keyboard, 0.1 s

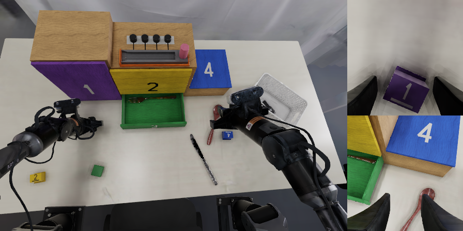R 207 498 183, -18 77 61, 96 0 29, 33. L -278 691 166, -4 96 27, 99 0 16, 60. Camera 707, 8 95 30, 100 -9 0

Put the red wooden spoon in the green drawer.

R> d1 f8 s1 k2 e1 L> r8 s2
